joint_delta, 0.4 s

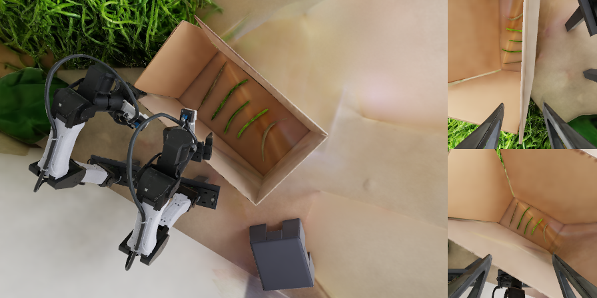R joints -13 77 98 -84 -6 -10, 274 -210 494, 47 1 -88, 0 -100 -1, 92. L joints -22 107 121 -94 15 95, 326 -4 447, 9 -30 -95, -88 43 -22, 57. Camera 372 -441 1367, -14 15 -98, 20 -96 -18

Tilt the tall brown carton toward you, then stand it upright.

L481548511485507518499
